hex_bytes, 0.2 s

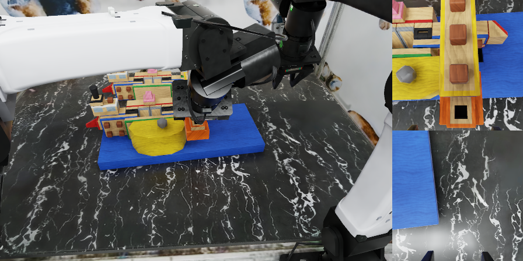R 204 307 511, 6 96 26, 99 -8 7, 37. L 2 313 416, -9 75 65, 99 3 10, 55. Camera 505, 0 67 74, 100 0 0

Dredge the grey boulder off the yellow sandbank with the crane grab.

7D580283F7FF7F68019B67D980482D7F57FD7EC652
